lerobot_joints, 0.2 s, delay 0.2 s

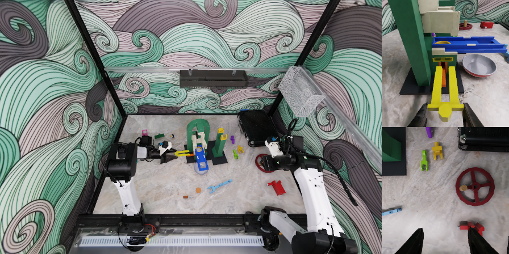R joints -11 60 59 -64 -9 -17, 236 -321 190, 47 7 -88, 15 -99 0, 55. L joints 0 114 52 -2 74 62, 353 147 67, 14 -96 -25, -99 -14 0, 41. Camera -126 57 887, 64 0 -76, 0 -100 0
{"right_j1.pos": -10.7, "right_j2.pos": 59.6, "right_j3.pos": 59.4, "right_j4.pos": -63.9, "right_j5.pos": -9.2, "right_j6.pos": -17.1, "right_grip.pos": 59, "left_j1.pos": 0.4, "left_j2.pos": 113.8, "left_j3.pos": 52.4, "left_j4.pos": -1.8, "left_j5.pos": 73.6, "left_j6.pos": 62.2, "left_grip.pos": 44}

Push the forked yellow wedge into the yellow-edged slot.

{"right_j1.pos": -10.7, "right_j2.pos": 59.6, "right_j3.pos": 59.4, "right_j4.pos": -64.1, "right_j5.pos": -9.3, "right_j6.pos": -17.1, "right_grip.pos": 60, "left_j1.pos": -2.2, "left_j2.pos": 113.8, "left_j3.pos": 50.1, "left_j4.pos": 9.1, "left_j5.pos": 71.0, "left_j6.pos": 52.6, "left_grip.pos": 0}
